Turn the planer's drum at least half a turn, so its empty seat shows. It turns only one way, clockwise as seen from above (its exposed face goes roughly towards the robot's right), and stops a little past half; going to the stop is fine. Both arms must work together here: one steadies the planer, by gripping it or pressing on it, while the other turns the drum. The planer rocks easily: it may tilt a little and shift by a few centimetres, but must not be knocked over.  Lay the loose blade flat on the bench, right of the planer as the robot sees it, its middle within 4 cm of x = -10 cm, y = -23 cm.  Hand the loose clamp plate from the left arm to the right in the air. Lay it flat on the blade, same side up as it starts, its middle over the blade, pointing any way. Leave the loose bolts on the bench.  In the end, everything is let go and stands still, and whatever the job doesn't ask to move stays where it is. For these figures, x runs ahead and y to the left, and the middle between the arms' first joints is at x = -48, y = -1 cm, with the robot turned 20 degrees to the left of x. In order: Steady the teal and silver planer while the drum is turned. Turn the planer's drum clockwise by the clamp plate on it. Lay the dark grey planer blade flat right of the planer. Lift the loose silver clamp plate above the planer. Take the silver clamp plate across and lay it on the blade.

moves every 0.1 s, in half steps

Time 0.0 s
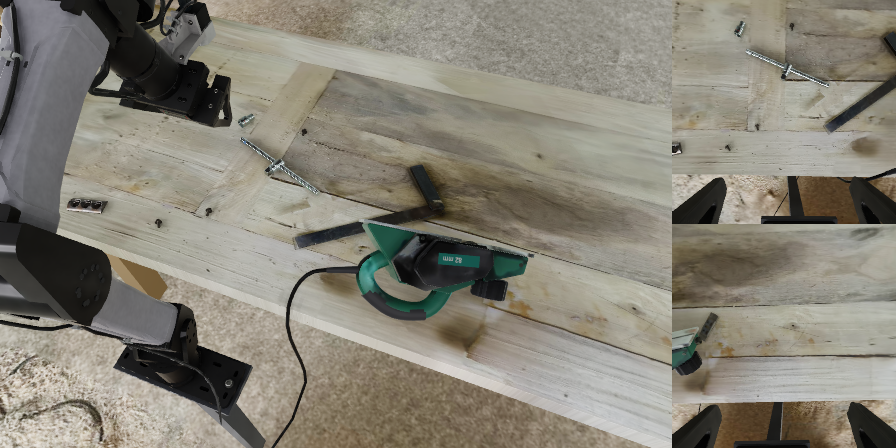C554 R618604315515590542593502463092 L450604376517589542594497467092

R492504506498498501500 L510506489503506503500
R484510513498496501500 L523514477507512506500
R471520524496492500500 L539522459513520510491
R460528533494490501500 L549518448521526513491
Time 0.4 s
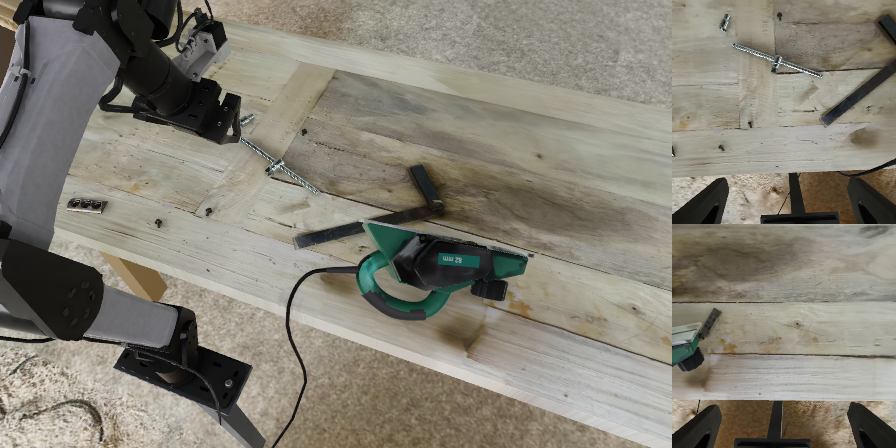C554 R614606316512591540595502467092 L455609371518590539591500459086

R467522534496494500500 L541508458523522512494
R466524541497494499500 L539510464524520511493
R464528546497494499500 L540516467525520513493
R464528542497494499500 L537518469523518512500
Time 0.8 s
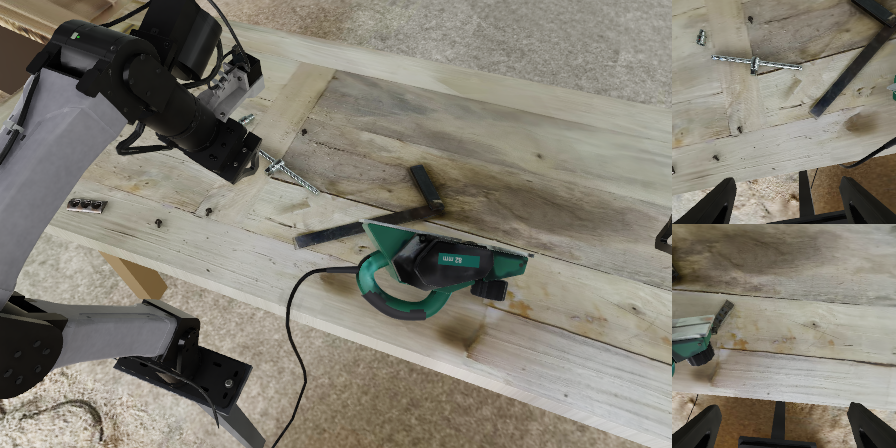C554 R607611321508592538597501475092 L464613362520588543582509444077

R464528546497494499500 L536514467524516511493
R460528548497494499500 L538512468526516510493
R463526545497494499500 L536514471524514509500
R459530546496494500500 L537514471526514509493
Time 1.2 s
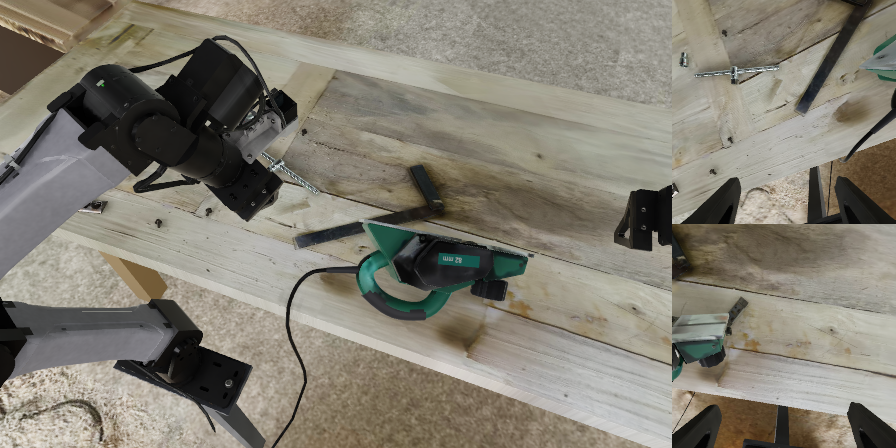C554 R599615327506593535598501482092 L472618354521586547571519432069

R458530549496494500500 L537516471528512510493
R461528545497494499500 L534512472526512509500
R459530546497492499500 L536512471525512507493
R457530547497492499500 L538512472527510506493
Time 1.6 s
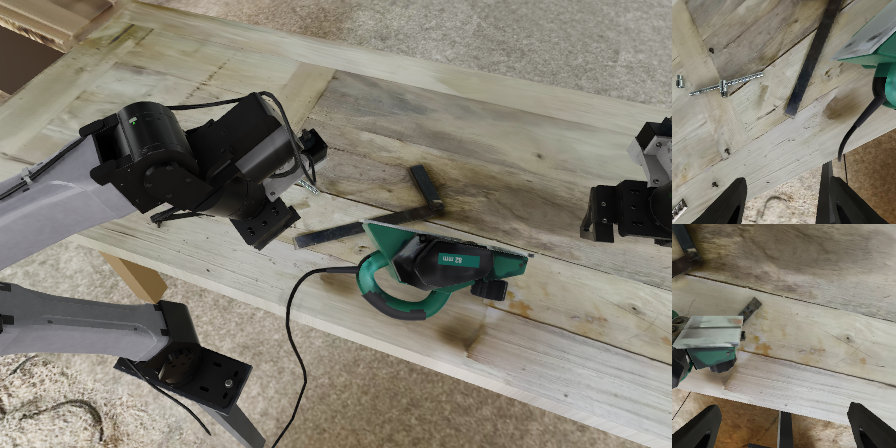C554 R592620333503595532599501488092 L479622346522583551559530425060

R460528544497492499500 L534512474524510505500
R455530548496492500500 L540516472525512507493
R454528550497492499500 L543520473527512508493
R457520547497492499500 L539520474525512507500
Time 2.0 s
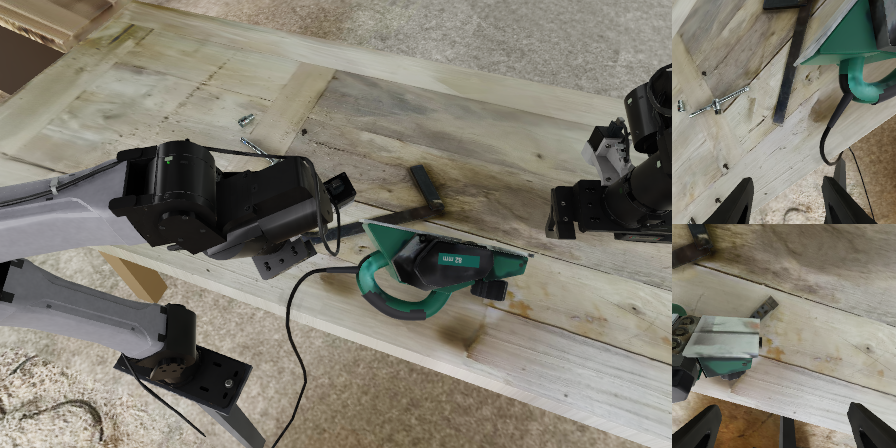C554 R584627339501597526600501496092 L486626338526580554545540420052

R455516552500492500500 L542520471525514507493
R452510556502492499500 L546520471525514507493
R457508551504492498500 L543514473524514505500
R453514553502490499500 L547518468524516505493
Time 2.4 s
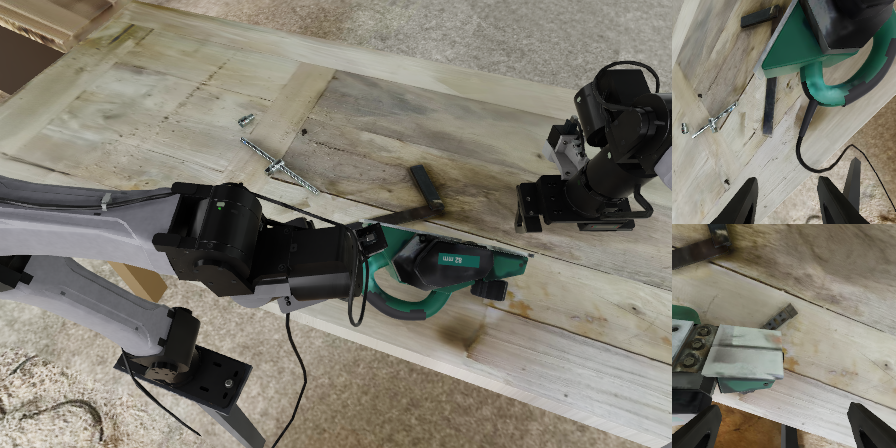C554 R577632345499597523600501503092 L494631330528577557532549419044

R452516554500490500500 L548520466525518507493
R457512551502492499500 L544518470522516506500
R454514550500492500500 L545520467523518507493
R455514546500492500500 L548520466525520507493
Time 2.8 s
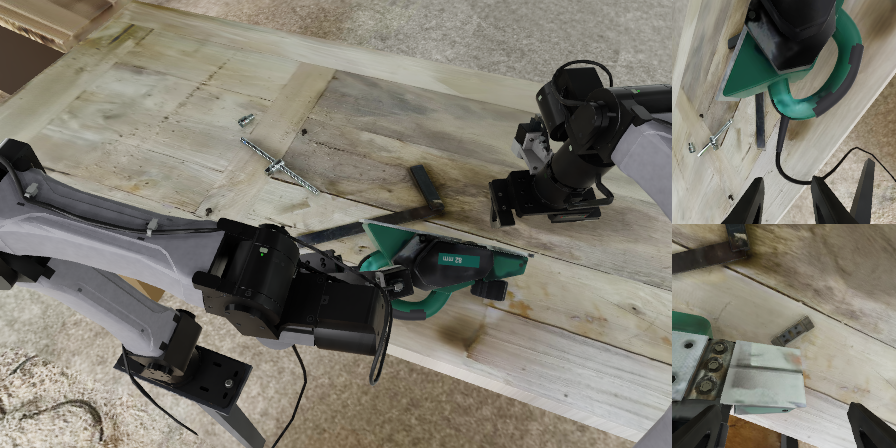C554 R570636351498598521600501509092 L502635323531574560519557420034

R459510542500492500500 L545518467523520507500
R466510532498494501500 L551522467526526509493
R471508528498494501500 L556522469528530510494
R480502520 L543512479525524507500
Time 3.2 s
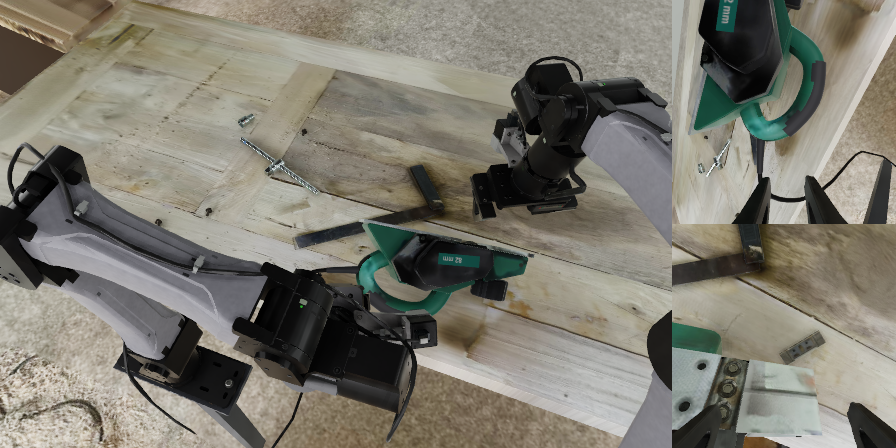C554 R566638356497598520599501513092 L509641316534571561505563423027

R485500511 L544520490523524507500
R491496504 L544524501523524507500
R493494503 L535522505520520506500
R493496503 L529526516521518508500
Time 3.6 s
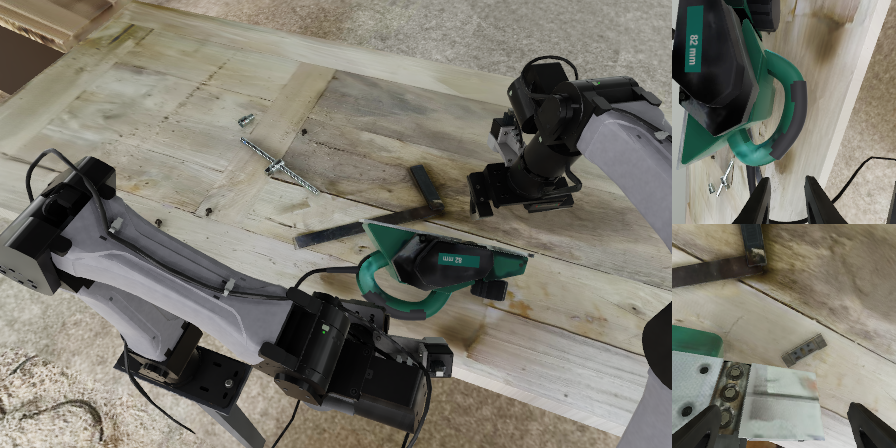C554 R565639357497598520599501513092 L515645313539569561493568427027

R493496503 L526522524519516505500
R492496501 L524522531518514505500
R492496501 L519518529518512505500
R493496503 L519512524515510504500
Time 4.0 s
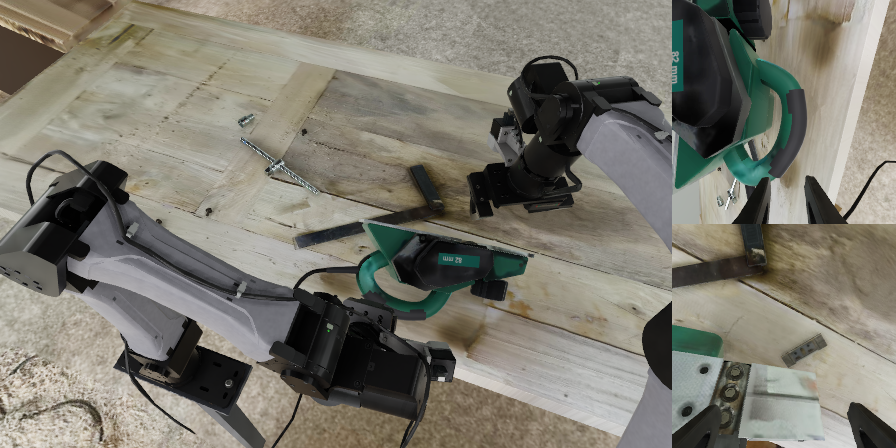C554 R565639357497598520599501513092 L518649316541568561486571431027

R493496503 L516512521514510503500
R492496501 L513512525512508503500
R492496501 L510514524512506503500
R492496501 L511512521511506504500
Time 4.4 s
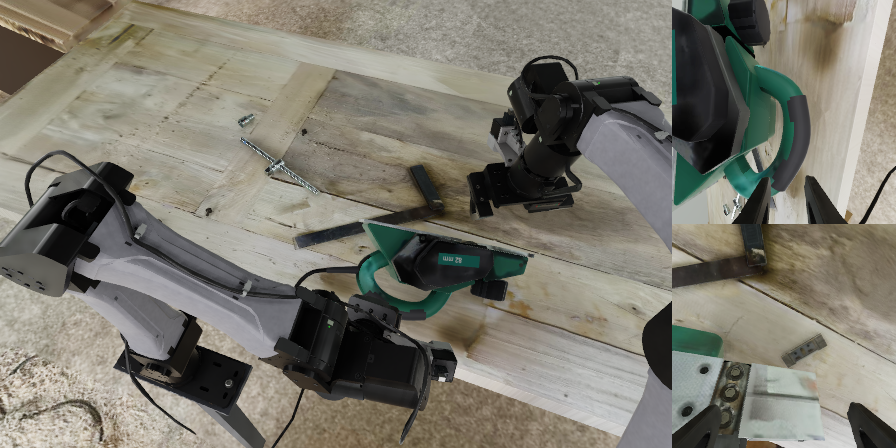C554 R565639357497598520599501513092 L520651318543566561483573433027

R493496503 L511514519511506504500
R493496503 L508512518509504505500
R496498500 L504508514508502503500
R497500497 L502506510505502502500
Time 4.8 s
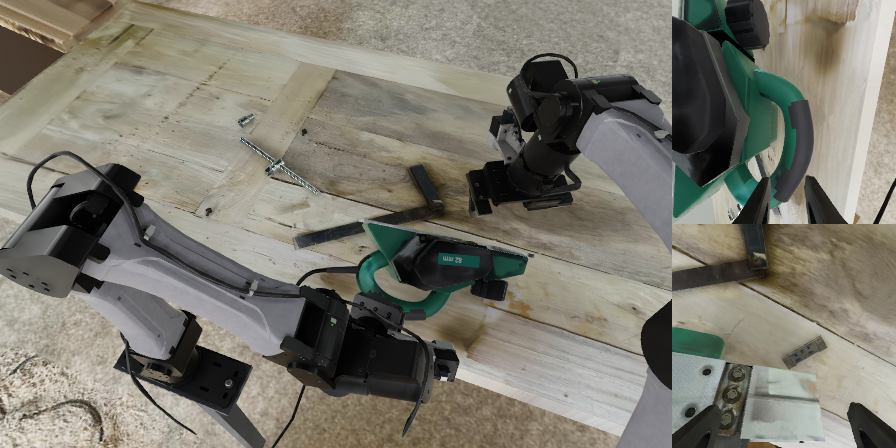C554 R565638358497598521599501513092 L521652319544565561481574435027

R497500497 L500504509
R497500497 L498506510505500502500
R497500497 L498504510
R497500497 L498504510
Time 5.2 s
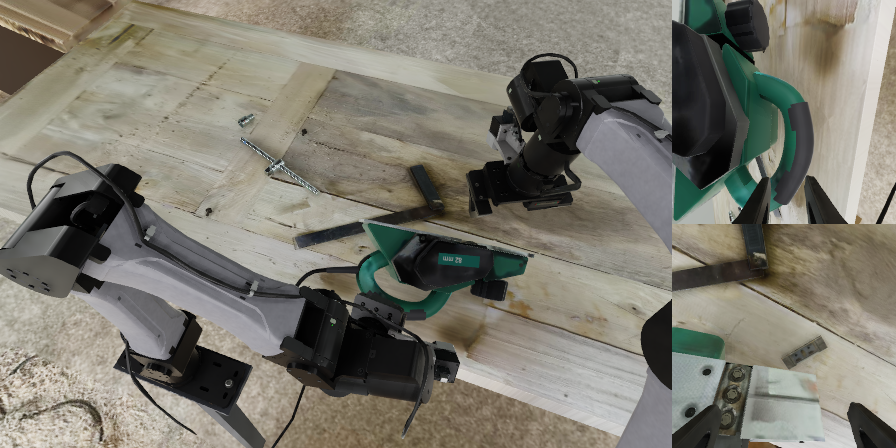C554 R565638358497598521599501513092 L522652319545565561480574436027

R497500497 L496504511
R497502497 L496504511
R498502496 L496504511
R498502496 L496504511
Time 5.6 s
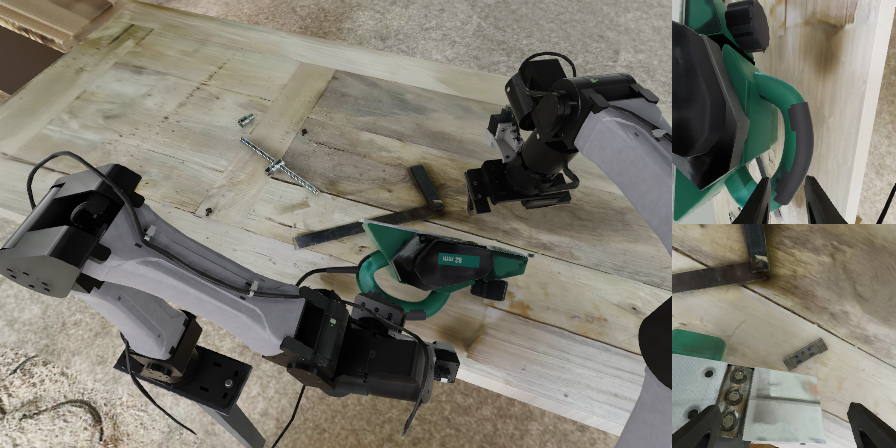C554 R564638358497598521599501514092 L522652319545565561480574436027

R500502496 L496504511
R500500496 L495504509
R500500496 L498502505
R500500496 L500500504
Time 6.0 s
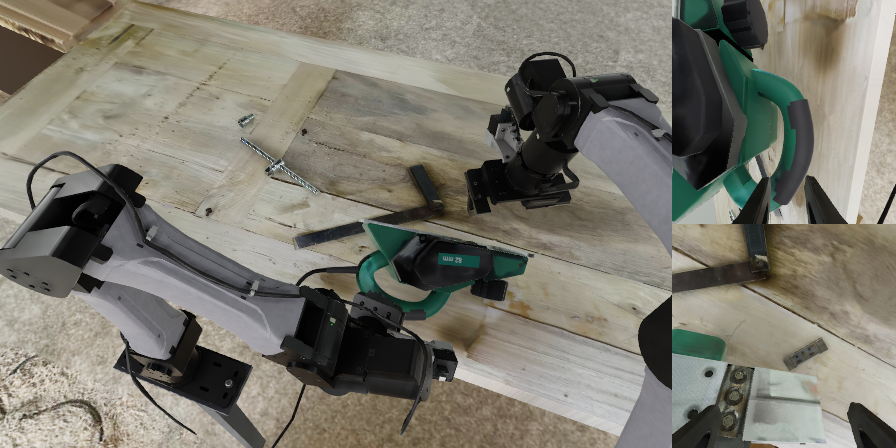C554 R564638358497598521599501514092 L521653320544565562480574436027

R500500496 L500498504
R500502496 L500498504
R500500496 L500498504
L500498504
L500498504
L500498504
L500498504
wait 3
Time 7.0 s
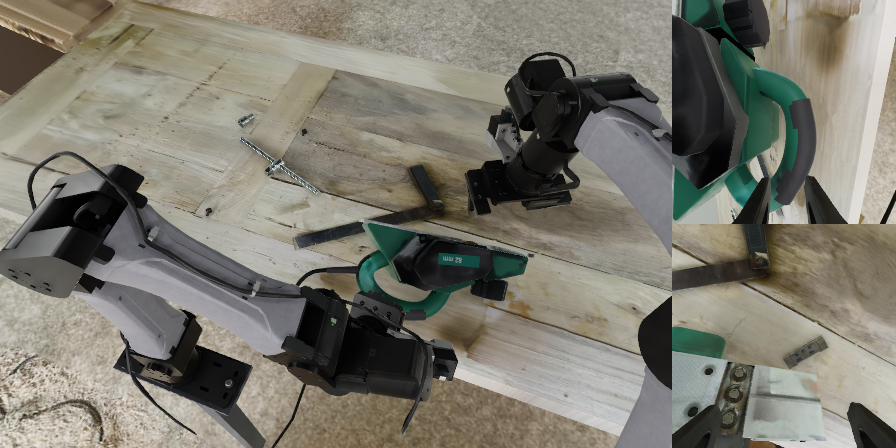C554 R564638358497598520599501514092 L521653320544564563480575437027

hold
hold
L501514506503500501500
L503526512504502500500
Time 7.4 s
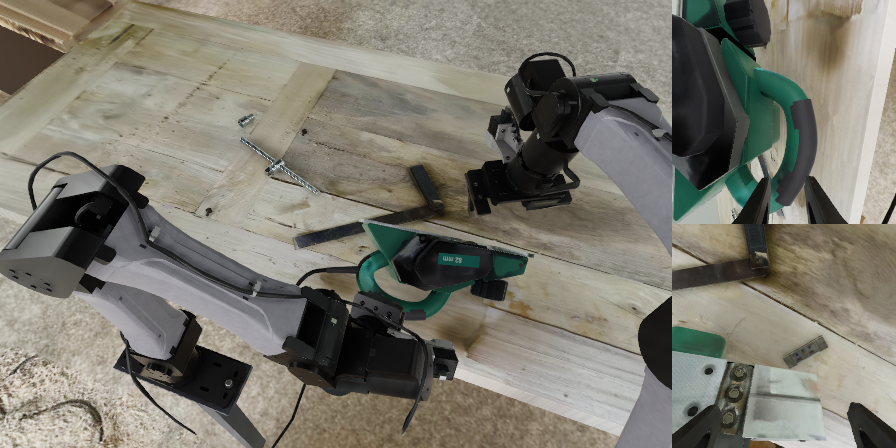C554 R564638358497598520599501514092 L521654321544564563480575437027

L503538516504504500500
L505540517506504499500
R498504496 L515532513505504496500
R497506493498502501500 L520526511502504495500
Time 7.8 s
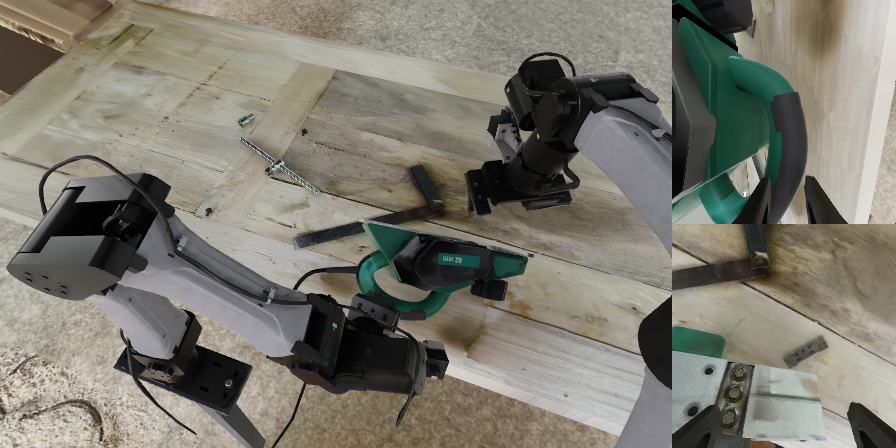C554 R564638358497598520599501514092 L521661324543563565478577440027

R495512485497502499500 L520520506501504493500
R495516478495504498500 L517520504
R499516478495504498500 L509518500
R499512478495504498500 L508514499
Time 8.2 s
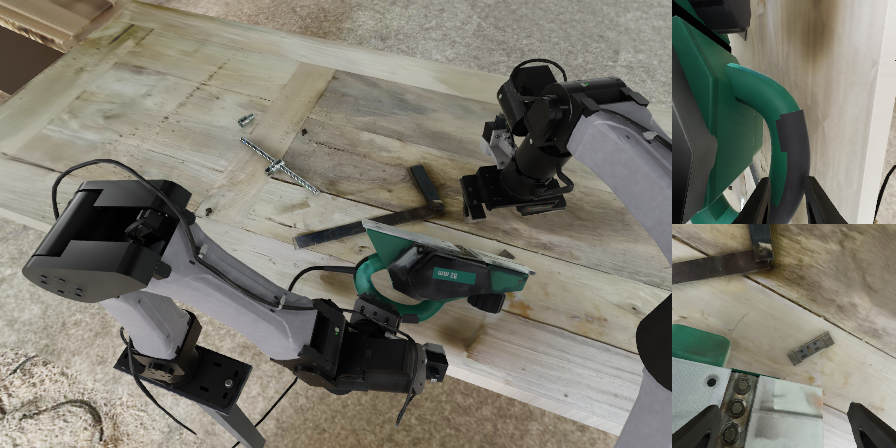C554 R562640356497598518599501513092 L521665325543563565475577441027

R502510480 L512506497498500495500
R502512475 L520496496498498490500
R502510475497504497500 L516502493498500490500
R502502480 L516508491497500493500
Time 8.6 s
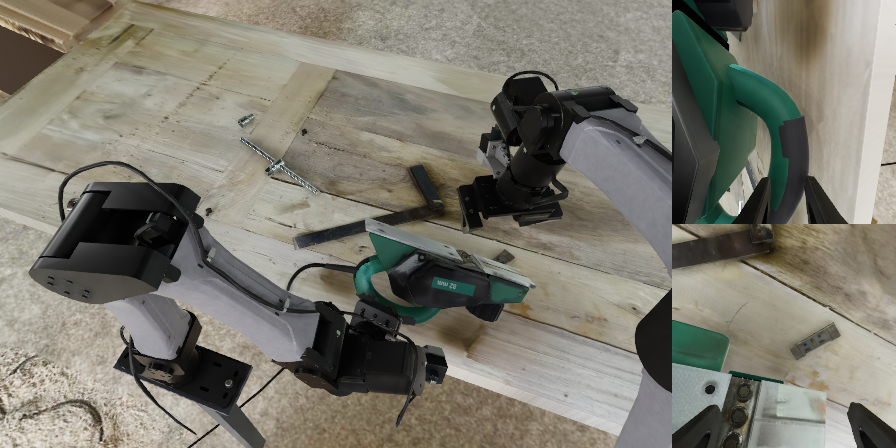C554 R562643353497599513599501513092 L522666325544562565476578441027

R504492485 L514510492497498493500
R505492487 L508508492
R507488491 L504506494
R508482492506502499500 L500506496
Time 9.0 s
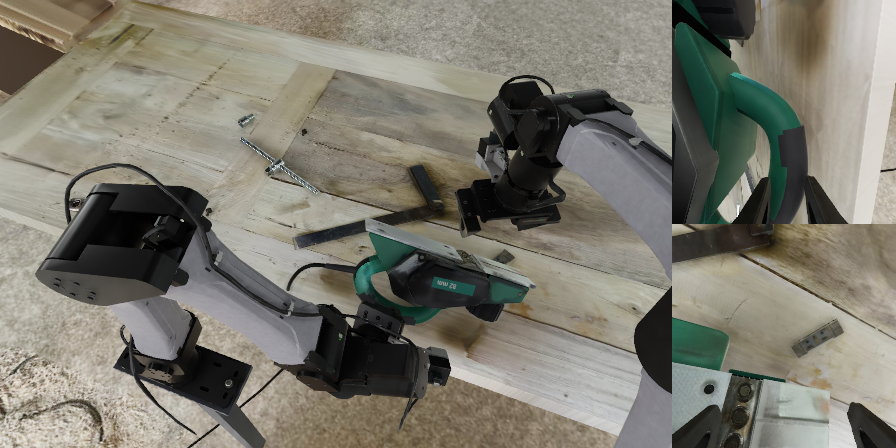C554 R562644352498599511599501512092 L523667324545561565478578442027

R508482492506502499500 L500506496
R506482493506502499500 L500506496
R507482495506502499500 L500506496
R507482497508502499500 L500506496
R507482495508502499500 L500506496
R507482495508502499500 L500506496
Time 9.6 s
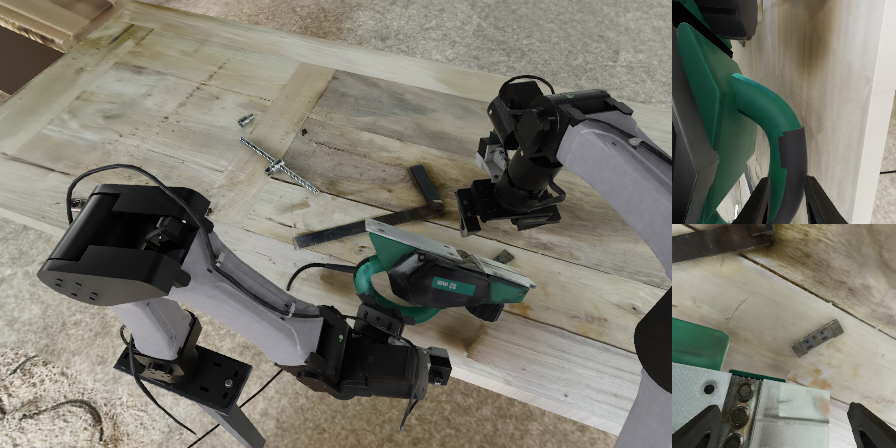C554 R562644352498599511599501512092 L524667324546561565480578441027

R507482497508502499500 L498504496
R507482495508502499500 L498504496
R507482495508502499500 L498504496
R507482495506502499500 L498504496
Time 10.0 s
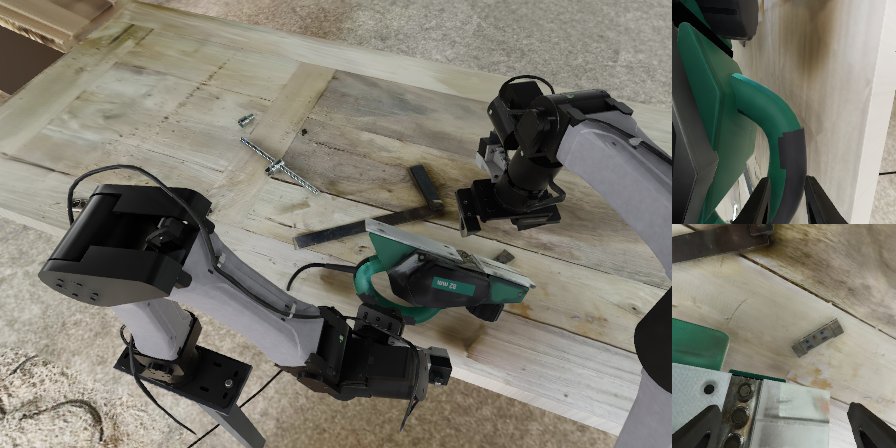C554 R562644352498599511599501512092 L524667324546561565480578441027

R507482495506500499500 L498504496
R507482495508500499500 L498504496
R507482497508500499500 L498504496
R507482497508500499500 L499504498
R507482495508500499500 L497502499
R507482495508500499500
R507482495508500499500
R507482495506500499500 L497508499
R507482495506500499500 L497514499
R507484495506500499500 L497518499
R505486498506500499500 L497518499
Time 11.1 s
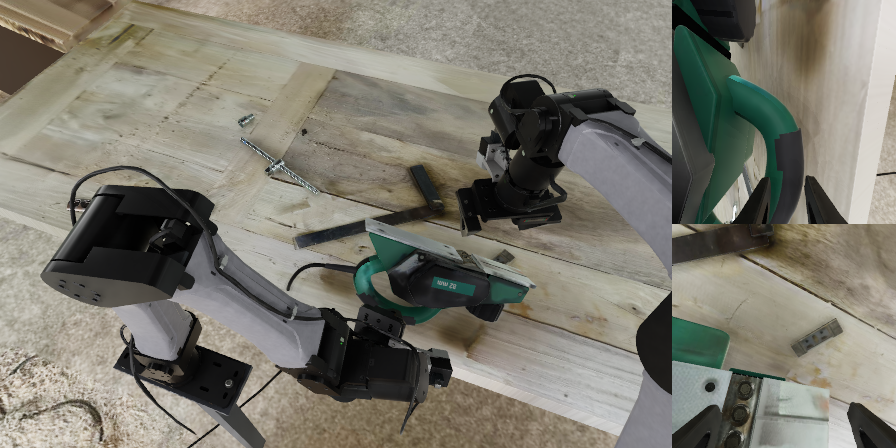C554 R562644352498599512599501512092 L524668323546561565480578441027

R505486498506500499500 L496516502
R507488495 L495514502
R507488495 L495512502
R507488495 L493512503
R507488495 L493512503
R507488495 L493512503
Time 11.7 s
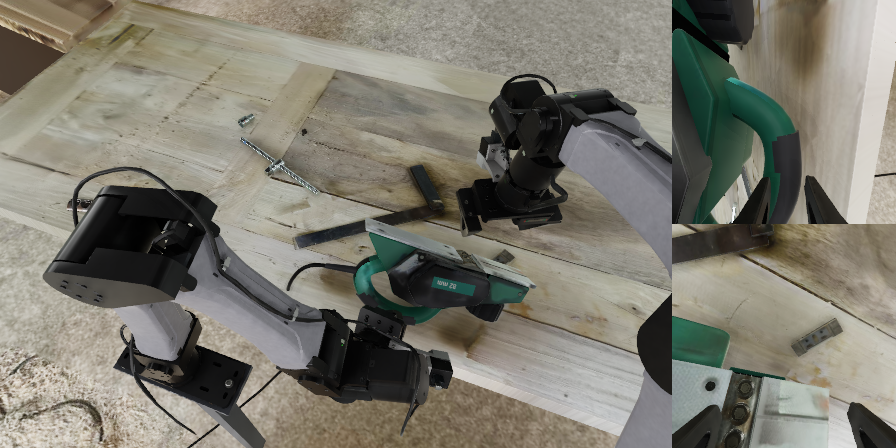C554 R562643352498599512599501512092 L524668323546561565480578441027

R507488495 L495512502
R505490498 L495512502
R504494500 L495512502
R503500503 L493512503
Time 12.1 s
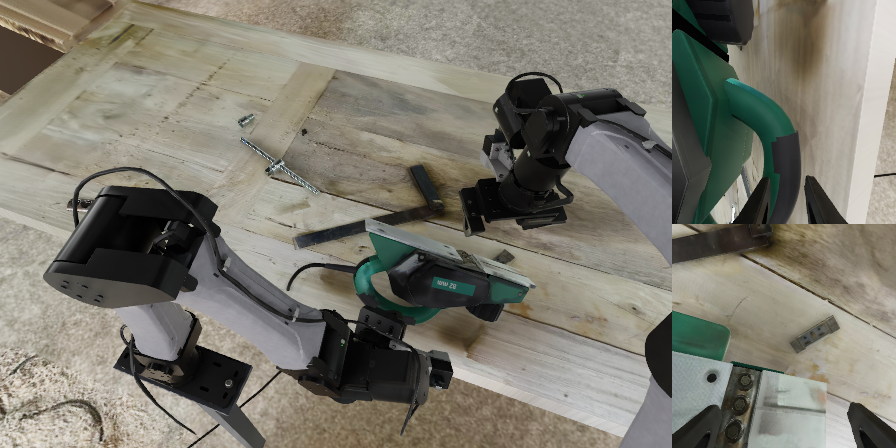C554 R562642351498599514599500512092 L524668323546561565480578441027

R502504504 L493512505
R502502505 L493512505
R502502505 L493512505
R502502504 L493512503
R502502504 L493512503
R502502504 L493512505
R502502504 L493512505
R502502504 L493512503
R505518491496510500500 L493512503
R508530479489518500500 L493512505
R510544472487522499500 L493512505
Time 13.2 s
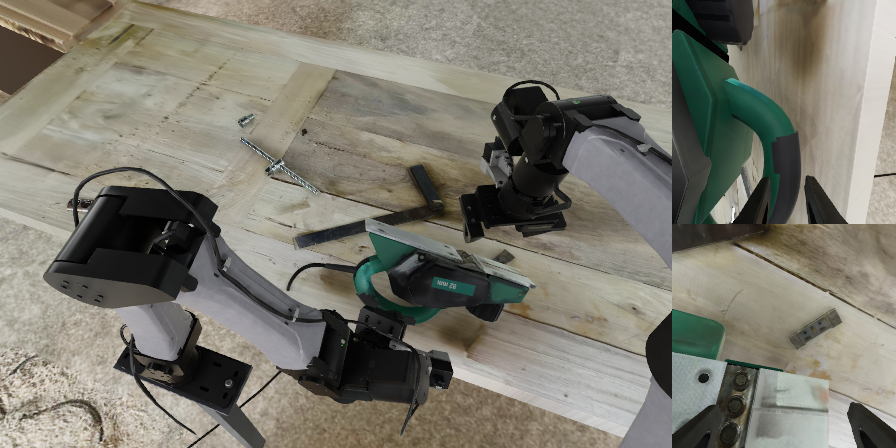C554 R563645348499600510600500509092 L524668323546561565480578441027

R506546473487524501500 L493512505
R502544484494518501500 L493512505
R499538494499514503500 L493512505
R496530500503508503500 L493512505
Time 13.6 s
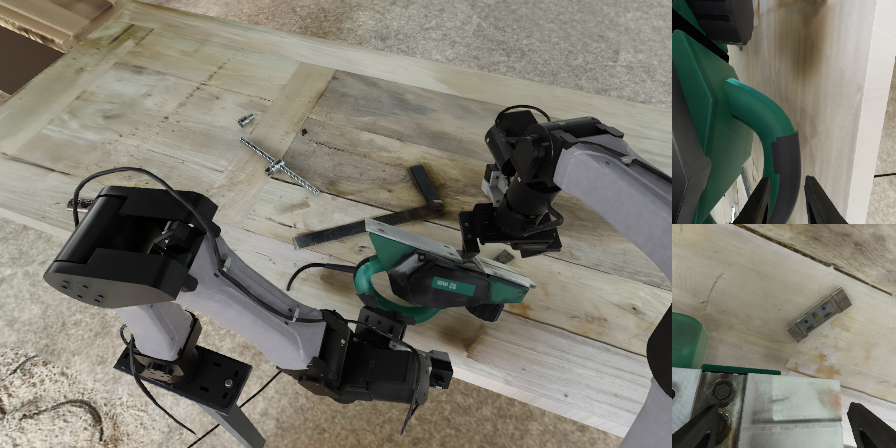C554 R563652345500600506600500502092 L524668323546561565480578441027

R496526500503506503500 L493512503
R496520495 L493512503
R497518493 L493512505
R498516490494502501500 L493512505
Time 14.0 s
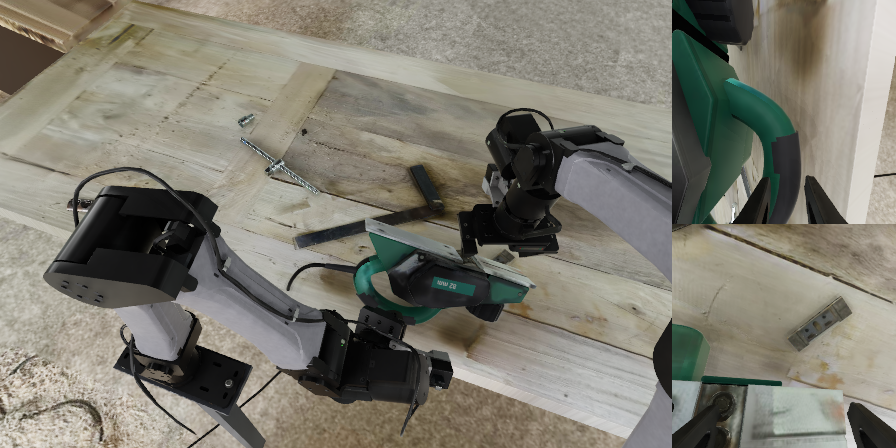C554 R563653346499600510600501500092 L524668323546561565480578441027

R497514488494502501500 L493512503
R503516486492502501500 L493512505
R506516484492502501500 L493512505
R510518483492502501500 L493512505
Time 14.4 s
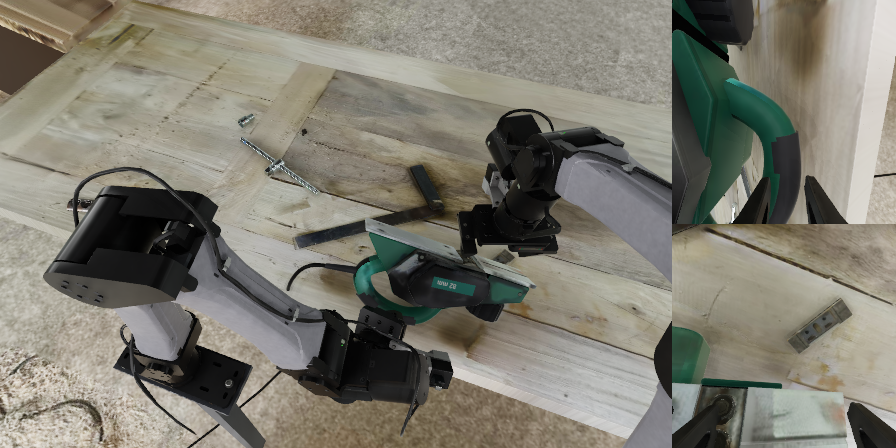C554 R563653347499599511600501500092 L524668323546561565480578441027

R514520481491500500500 L493512505
R515520478489500500500 L493512505
R516520478489500500500 L493512503
R516518476489498500500 L493512505
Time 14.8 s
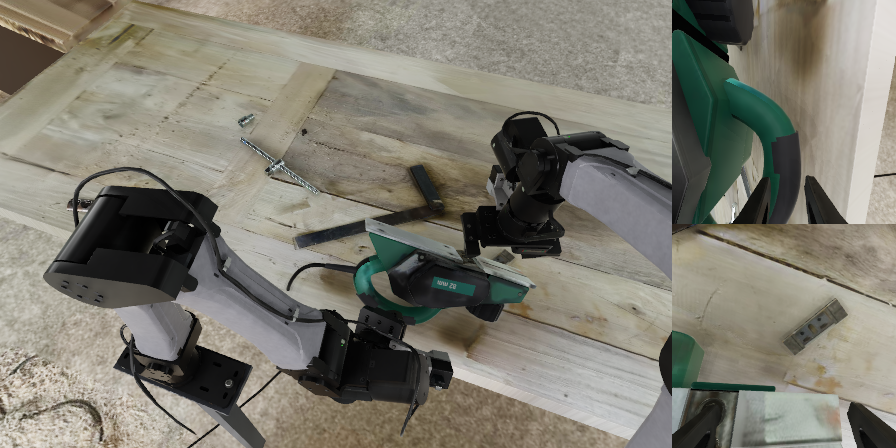C554 R565654347499599512600501498092 L524668323546561565480578441027

R516516476489498500500 L493512505
R510516474487496501500 L493512503
R506518473487496501500 L493512503
R499518472489496500500 L493512505
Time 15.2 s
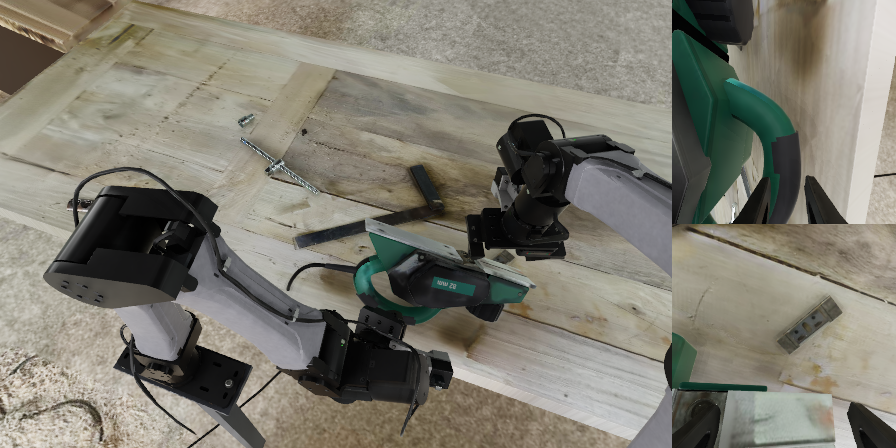C554 R567655346500599512600501497092 L524668323546561565480578441027

R494518472489496500500 L493512505
R494518472487496501500 L493512503
R495516474487496499500 L493512503
R495516474487496499500 L493512505
